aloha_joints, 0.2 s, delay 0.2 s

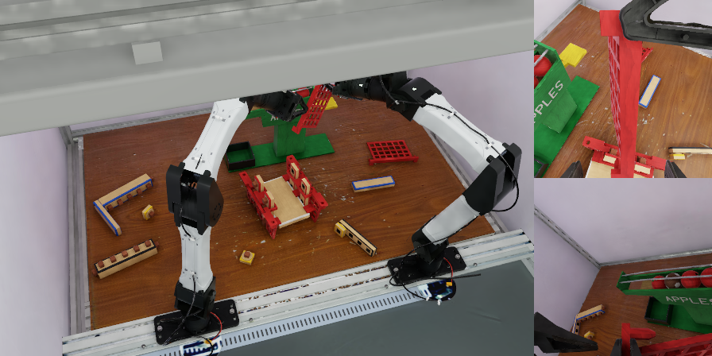R joints 29 73 84 -29 -7 35, 344 -105 401, 79 53 -31, 30 -77 -56, 5. L joints -37 101 118 -59 25 12, 317 -26 360, 29 -75 -60, -90 -43 11, 52. Camera -598 311 1164, 65 -19 -74, -27 -96 1
[-0.652, 1.755, 2.068, -1.031, 0.430, 0.218, 0.57, 0.500, 1.265, 1.464, -0.513, -0.126, 0.606, 0.06]

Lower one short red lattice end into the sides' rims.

[-0.689, 1.773, 2.011, -0.899, 0.405, 0.190, 0.58, 0.500, 1.265, 1.464, -0.513, -0.126, 0.606, 0.00]
